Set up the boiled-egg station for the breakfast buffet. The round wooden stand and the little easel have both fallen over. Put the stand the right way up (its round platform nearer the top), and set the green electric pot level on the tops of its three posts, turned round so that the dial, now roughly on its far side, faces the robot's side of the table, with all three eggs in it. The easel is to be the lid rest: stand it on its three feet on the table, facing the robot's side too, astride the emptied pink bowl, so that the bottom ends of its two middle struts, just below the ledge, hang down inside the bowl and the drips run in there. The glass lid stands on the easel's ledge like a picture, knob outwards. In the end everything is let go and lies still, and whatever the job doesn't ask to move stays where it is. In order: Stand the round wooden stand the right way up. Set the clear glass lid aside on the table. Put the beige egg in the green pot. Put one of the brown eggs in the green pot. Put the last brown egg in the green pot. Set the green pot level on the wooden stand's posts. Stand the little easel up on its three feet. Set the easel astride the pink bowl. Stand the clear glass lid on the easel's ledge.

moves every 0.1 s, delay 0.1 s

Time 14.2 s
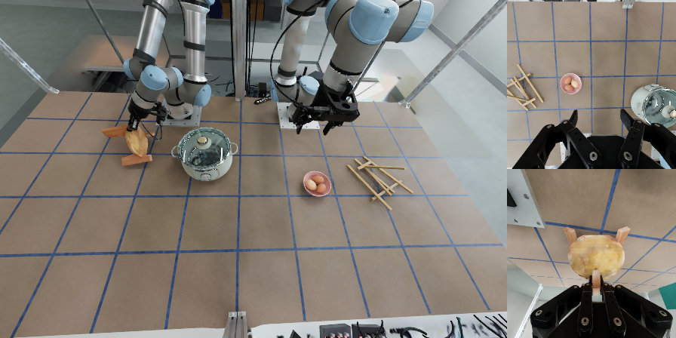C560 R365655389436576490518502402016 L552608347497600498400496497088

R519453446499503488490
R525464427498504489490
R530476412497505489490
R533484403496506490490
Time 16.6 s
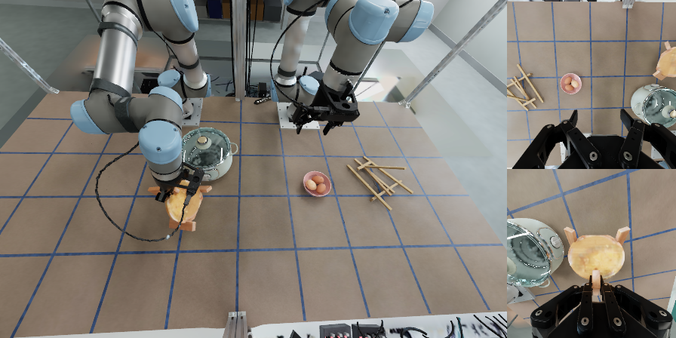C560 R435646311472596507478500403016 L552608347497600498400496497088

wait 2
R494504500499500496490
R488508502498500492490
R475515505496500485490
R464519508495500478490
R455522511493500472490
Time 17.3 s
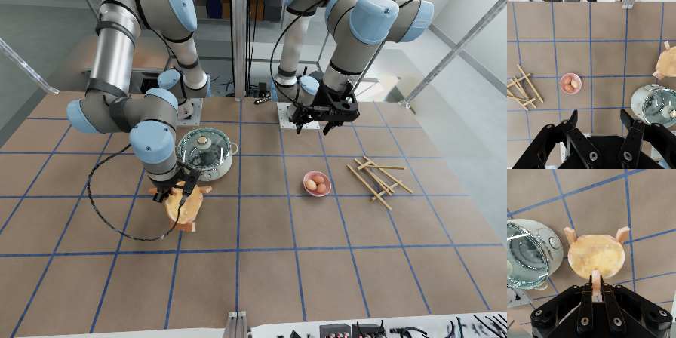C560 R432648311479598505477500403016 L552608347497600498400496497088

R449522512492500468490
R446523513491500465490
R444523514491500464490
R445526514490500463490
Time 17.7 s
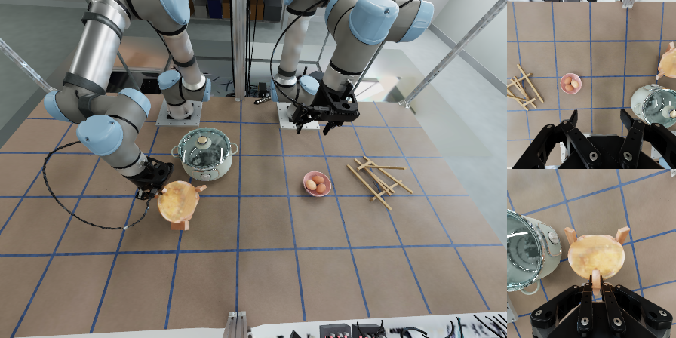C560 R421654313504600500477501403016 L552608347497600498400496497088

R446528514490500462490
R452528512490500465490
R457528511491500467490
R465525509492500473490
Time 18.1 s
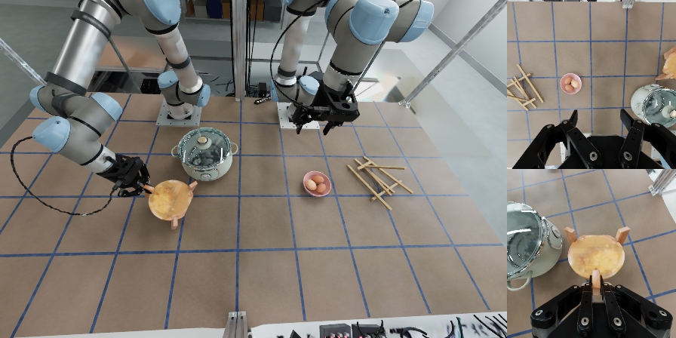C560 R408660316535594493478501403016 L552608347497600498400496497088

R471523507494500477490
R476522506495500480490
R480521506496500482490
R482519505496501484490
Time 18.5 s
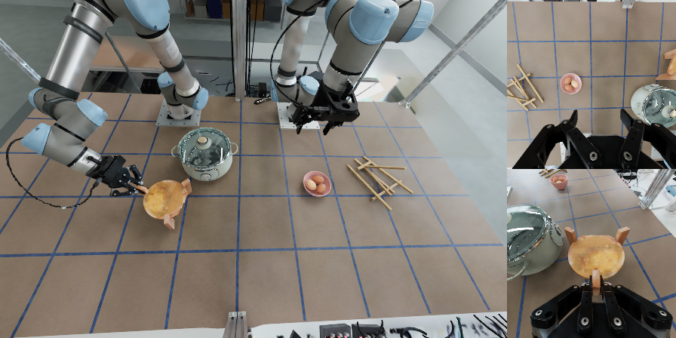C560 R400667318555583488478500402016 L552608347497600498400496497088

R485518505497501485490
R489513504498501489490
R493509503498500493490
R496505502499500496529
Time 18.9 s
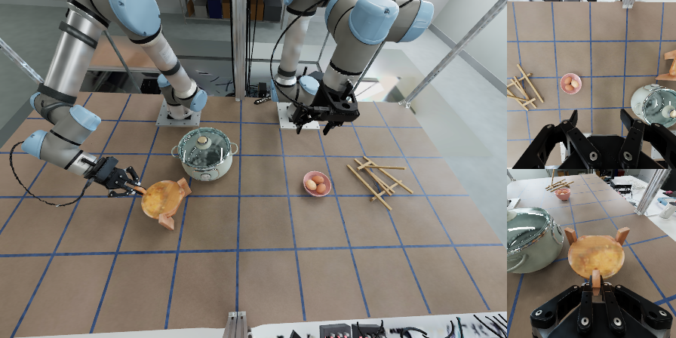C560 R396670319563576486477500403016 L552608347497600498400496497088

R498503502499500498529
R499502502500500499529
R500501502500500499529
R500501502500500500523
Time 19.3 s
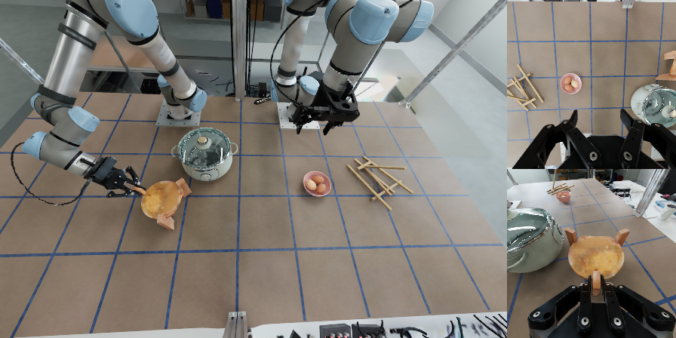C560 R396671319565575485477500403030 L552608347497600498400496497088

R500501501500500500507
hold
hold
hold
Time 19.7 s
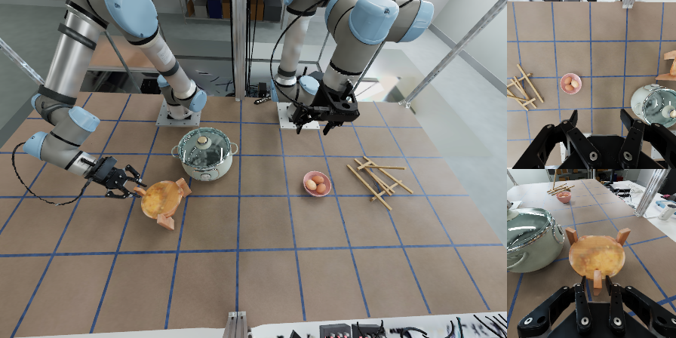C560 R396671319565575485477500403045 L552608347497600498400496497088

hold
R495493501 L493502502
R490487502 L486505504
R478474505 L470510508
R467462507 L456514512
R459454518501500505500 L438520517
R453450528501500510500 L424524521501500499500
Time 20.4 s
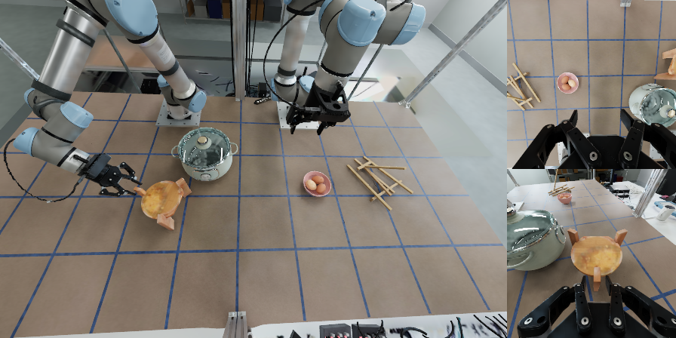C560 R391667320565575485477500403045 L546610349496600498400496497088

R452454549502501523500 L414528524
R452459568503502533500 L407531526
R454465582504503542506 L403533528
R455470591504503547506 L401533529
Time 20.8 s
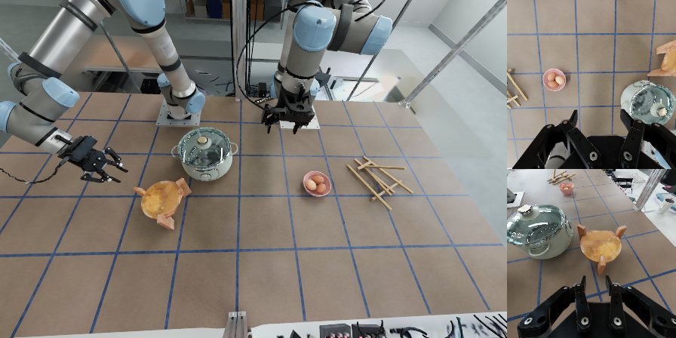C560 R380656331552584486477498403045 L526616354497600498400497497088

R459474587504503546510 L400534529501500499500
R462476581504503543510 L400534529
R470481565503503534507 L400534529501500498493
R477485551502502527506 L399533528501500498493
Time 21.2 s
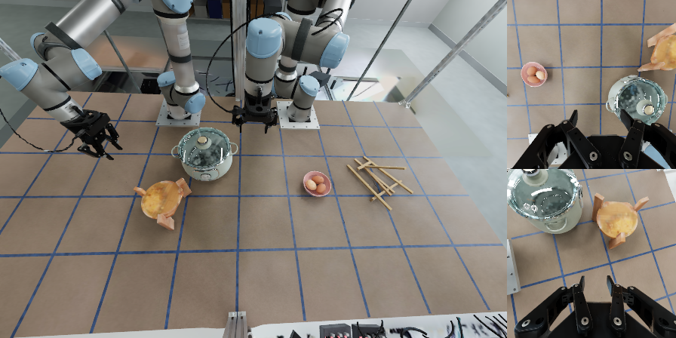C560 R370649351517598489477493403052 L502624360498600499400498497088

R485490534501502518500 L399533529500500498489
R491494520501501511500 L399533529500500499489
R495496511501501506500 L401532528500500499487
R498498505 L403532528500500499490
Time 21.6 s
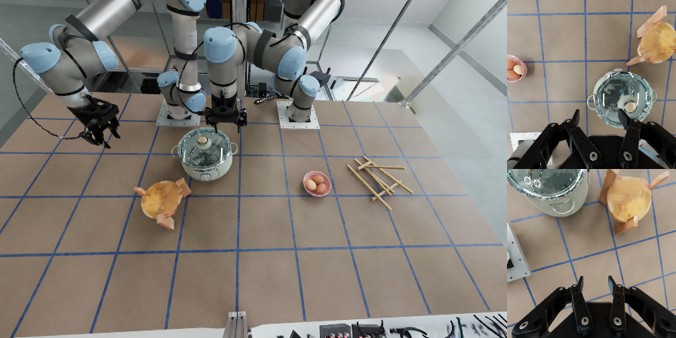C560 R365646361499599490477490403056 L478632367499600500400499497080

R499499502 L418535523501500499490
L433539520501500499491
L454538513500500500495
L471536509
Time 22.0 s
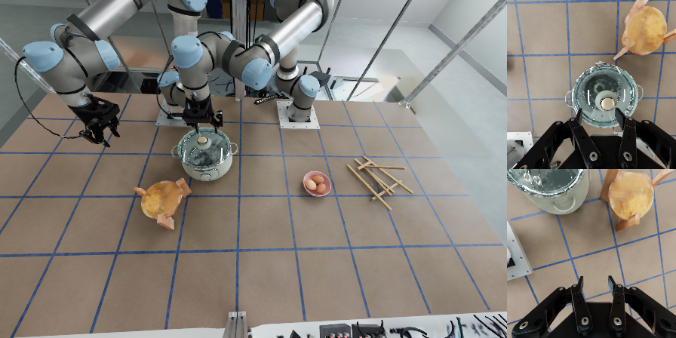C560 R365646362497599490477490403056 L458640372500600500400500497070

L484526505
L492518503
L496511502
L498506501
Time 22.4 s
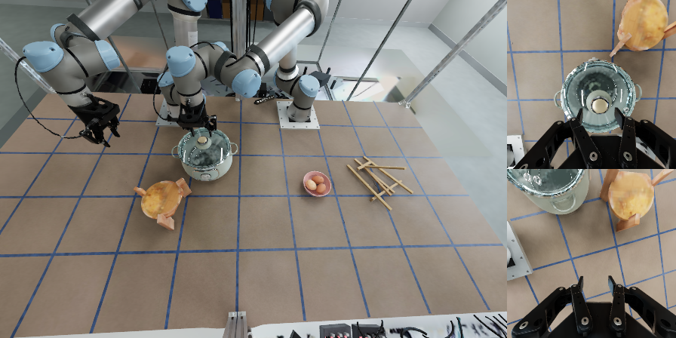C560 R365646362497599490477490403056 L453647374500600500400500497069

L499503501
L500502501
hold
hold
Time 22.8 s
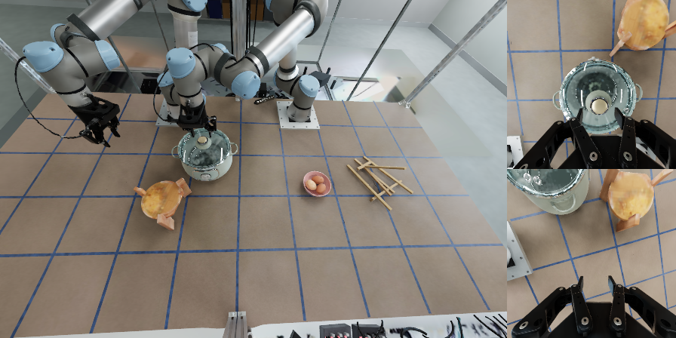C560 R365646362497599490477490403056 L452648374500600500400500497069

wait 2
L499506500
L497511501
L497516501
L496519501
L497519501
L498517501
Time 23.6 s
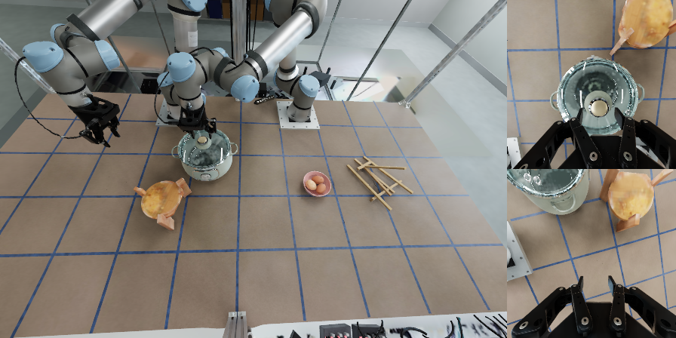C560 R365646362497599490477490403056 L452652375500600500400500497069

L499513500
L500508500
L500504500501500500460
L500501500501500500460
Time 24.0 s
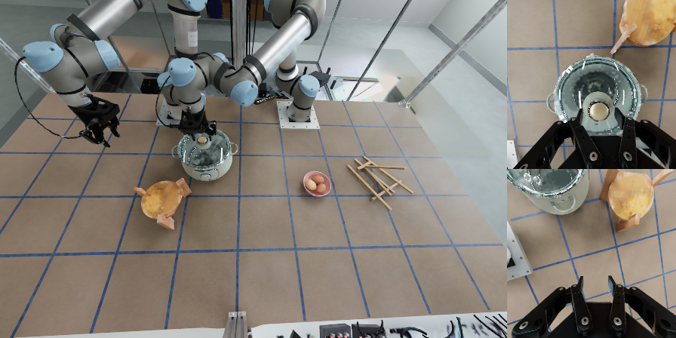C560 R365646362497599490477490403056 L451655375500600500400500497069

L500500500501500500460
hold
L500498499500500500460
L500499499500500500460
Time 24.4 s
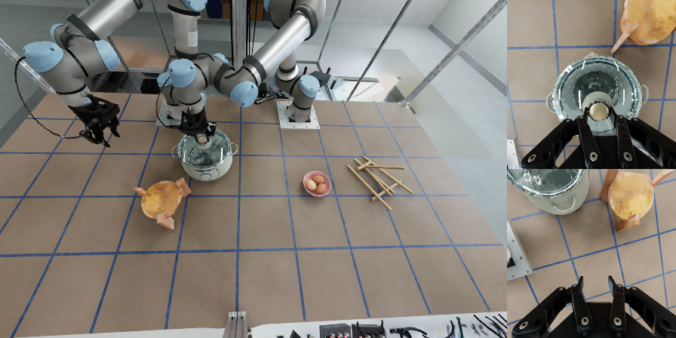C560 R365646362497599490477490403056 L451655375500600501400500497047

L500499499500500500460
L500499499499500500460
hold
hold
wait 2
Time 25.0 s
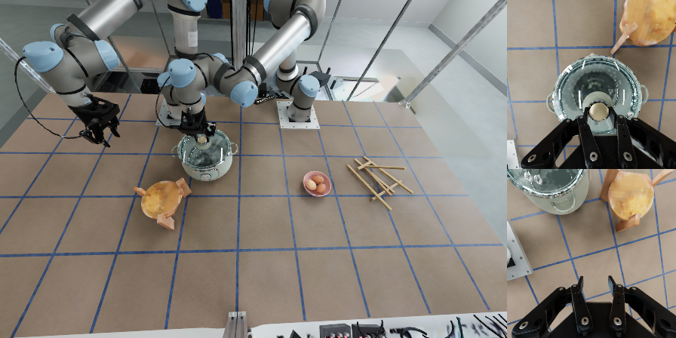C560 R365646362497599490477490403056 L451655374500600500400500497047

hold
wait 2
L500491501
L500482501
L504466497
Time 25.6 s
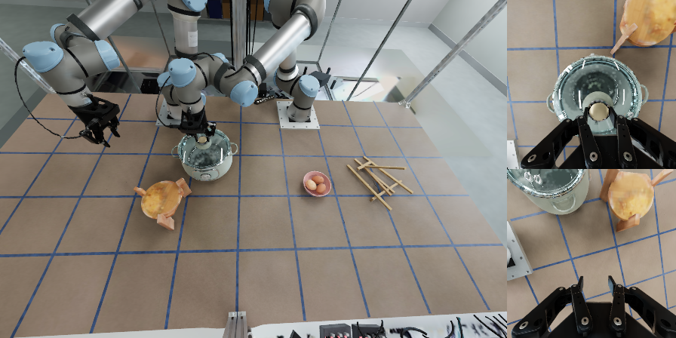C560 R365646362497599490477490403056 L451654375500600500400500497047

L507451493501498500490
L523447479501494500490
L539448465501491500490
L557459450500486500490
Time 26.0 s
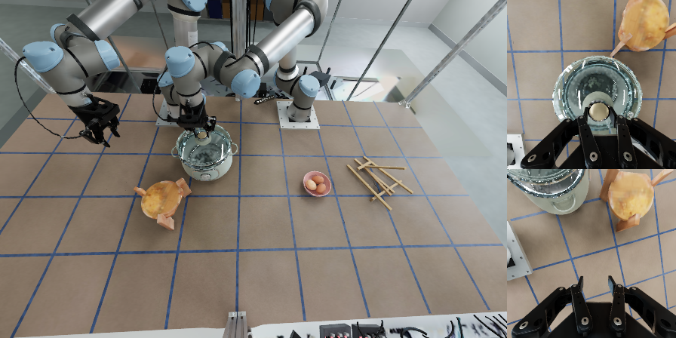C560 R365646362497599490477490403056 L455643372500600500400500494047

L570469439500483500490
L579484432500481500490
L584496428500480500490
L585512428500480500490
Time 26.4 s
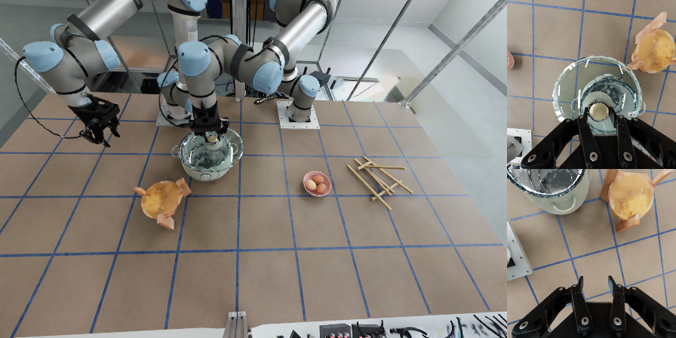C560 R365646362497599490477490403056 L469637359500600500402500482047

L584525429500480500490
L582538431500481500490
L579548433500482500490
L574560438501483500490
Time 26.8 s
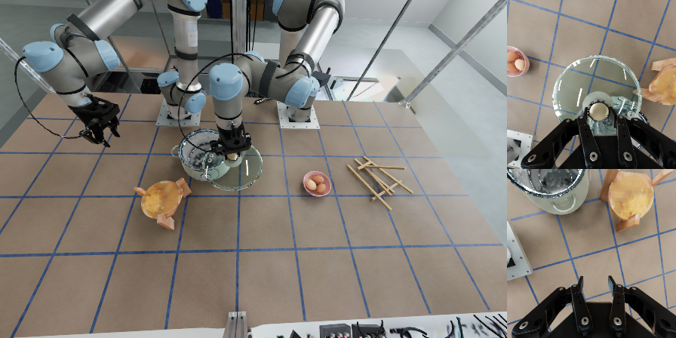C560 R365646362497599490477490403056 L489641342500600500406500466047

L569567442501484500490
L556575454501487500490
L544581464501490500490
L529582477500493500490
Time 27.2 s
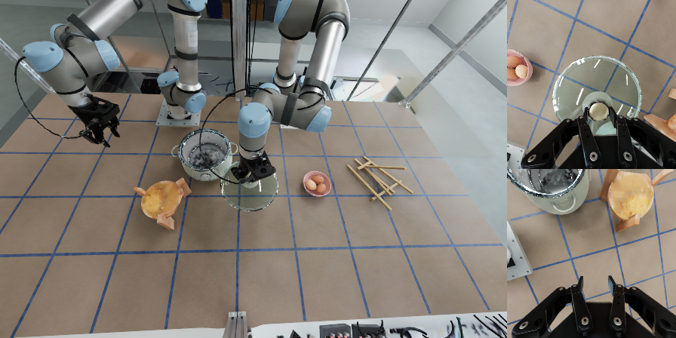C560 R365646362497599490477490403056 L505656328500600500411500454047

L518582486500496500490
L510569493
L505558496
L503539498
